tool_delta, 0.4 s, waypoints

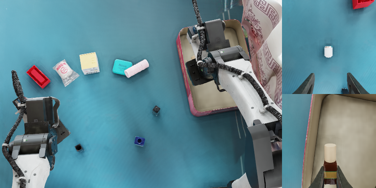R 164 998 303, -9 97 21, 94 1 35, 19. L -248 995 132, -18 95 26, 80 -2 60, 55. Camera 1058, 0 97 23, 100 0 0

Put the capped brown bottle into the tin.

R480505537499495503487 L506496503502502500501
